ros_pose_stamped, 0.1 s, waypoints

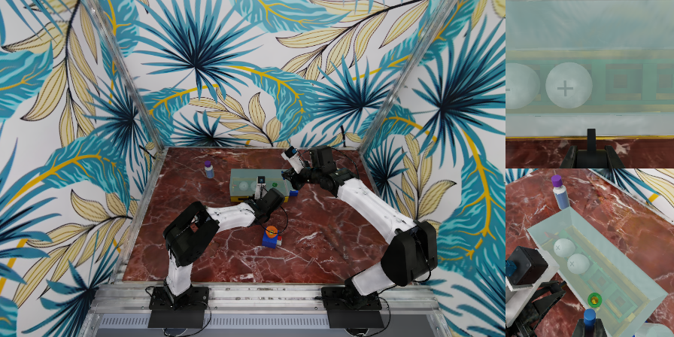R 388 -79 229, 50 61 -62, 74 -67 -6, 7. L 373 14 83, 77 0 -64, 0 -100 0, 20. Camera -106 55 889, 62 -1 -78, 0 -100 1
right_pose: {position: {x: 0.3879, y: -0.0788, z: 0.2286}, orientation: {x: -0.828, y: -0.354, z: -0.386, w: 0.202}}
right_gripper: {position: 0.0070}
left_pose: {position: {x: 0.3732, y: 0.0143, z: 0.0830}, orientation: {x: -0.904, y: 0.001, z: -0.427, w: 0.001}}
left_gripper: {position: 0.0203}

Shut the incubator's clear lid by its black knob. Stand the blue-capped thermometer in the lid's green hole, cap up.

right_pose: {position: {x: 0.4065, y: -0.0580, z: 0.2586}, orientation: {x: -0.791, y: -0.337, z: -0.457, w: 0.229}}
right_gripper: {position: 0.0000}
left_pose: {position: {x: 0.3676, y: 0.0125, z: 0.0669}, orientation: {x: -0.907, y: 0.002, z: -0.421, w: 0.000}}
left_gripper: {position: 0.0089}
